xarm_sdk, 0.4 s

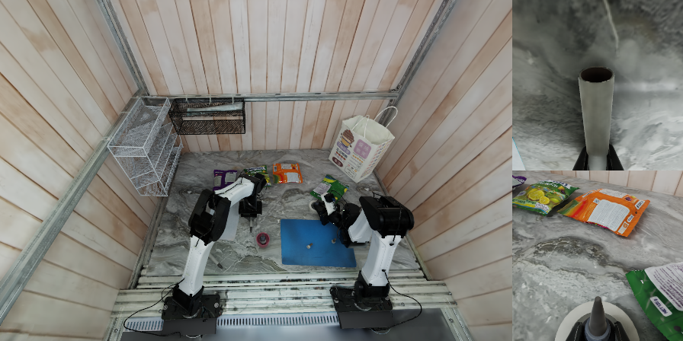R 387 -231 34, 81 49 -32, 52 -86 0, 24. L 341 86 14, -13 0 -99, -4 -100 0, 13. Camera -117 61 905, 64 -1 -76, -3 -100 -2
right.set_servo_cartesian([387.2, -230.9, 33.6, -180.0, -71.2, 31.1])
right.set_gripper_position(217)
left.set_servo_cartesian([341.5, 85.6, 14.1, 179.8, 7.3, -2.6])
left.set_gripper_position(116)

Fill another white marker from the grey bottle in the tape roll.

right.set_servo_cartesian([384.0, -230.0, 51.6, -180.4, -71.0, 31.7])
right.set_gripper_position(0)
left.set_servo_cartesian([341.5, 83.7, 36.6, 178.9, 6.7, -3.4])
left.set_gripper_position(0)
